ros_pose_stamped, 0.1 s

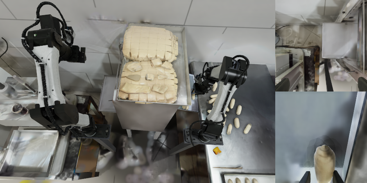R 351 -356 36, -2 27 -96, 0 -96 -27, 30. L 273 363 487, 45 2 -89, 1 -100 -2, 94. Camera -183 43 1047, 46 2 -89, 5 -100 0
right_pose: {position: {x: 0.3507, y: -0.3558, z: 0.0364}, orientation: {x: -0.991, y: -0.004, z: 0.008, w: 0.137}}
right_gripper: {position: 0.0300}
left_pose: {position: {x: 0.2729, y: 0.3628, z: 0.4870}, orientation: {x: -0.973, y: -0.005, z: -0.232, w: 0.009}}
left_gripper: {position: 0.0940}

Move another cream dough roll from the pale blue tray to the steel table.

right_pose: {position: {x: 0.3552, y: -0.3571, z: 0.0349}, orientation: {x: -0.991, y: -0.005, z: 0.000, w: 0.132}}
right_gripper: {position: 0.0404}
left_pose: {position: {x: 0.2728, y: 0.3627, z: 0.4872}, orientation: {x: -0.973, y: -0.005, z: -0.232, w: 0.009}}
